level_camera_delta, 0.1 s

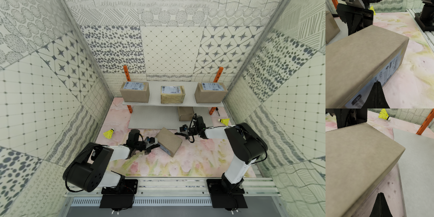R 101 718 344, -90 42 5, -5 -23 97, 0. L -29 709 252, 93 35 11, 11 4 -99, 0. Camera 783, 0 77 63, 100 0 0

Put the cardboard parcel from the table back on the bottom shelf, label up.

R534492477509494502500 L469497502512506498501
